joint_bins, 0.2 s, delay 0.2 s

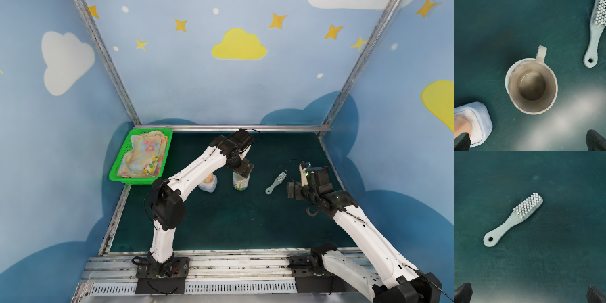R joints 14 55 45 -41 9 11, 269 -262 167, 63 1 -77, 2 -100 0, 93. L joints -42 112 112 -66 -3 -8, 352 1 201, 33 -23 -92, -57 -82 0, 94. Camera -117 63 877, 64 -2 -77, -1 -100 1

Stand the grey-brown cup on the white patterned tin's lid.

done
